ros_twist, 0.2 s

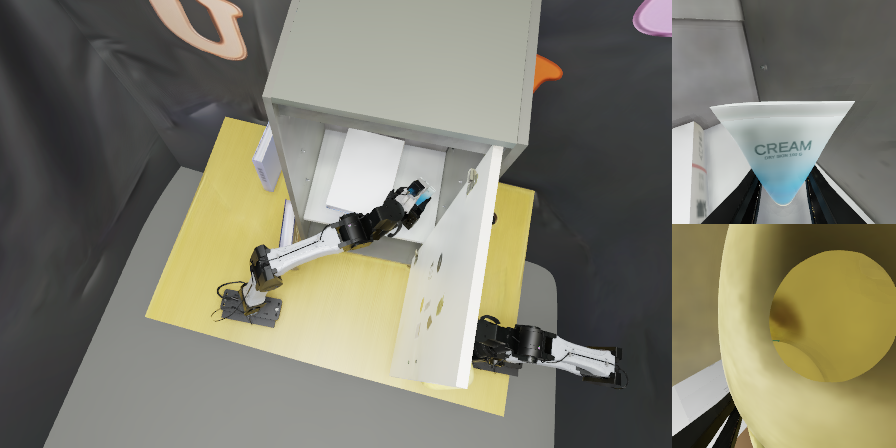R -48 -226 207, -31 59 -74, 16 -74 -65, 81. L 338 -59 388, 75 -60 -28, -63 -78 0, 42. Camera -148 83 1519, 30 6 -95, 19 -98 0

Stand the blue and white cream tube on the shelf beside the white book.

right_twist: {linear: {x: -0.024, y: -0.007, z: 0.005}, angular: {x: 0.00, y: 0.00, z: 0.05}}
right_gripper: {position: 0.042}
left_twist: {linear: {x: 0.002, y: 0.004, z: 0.001}, angular: {x: 0.04, y: 0.00, z: -0.01}}
left_gripper: {position: 0.076}
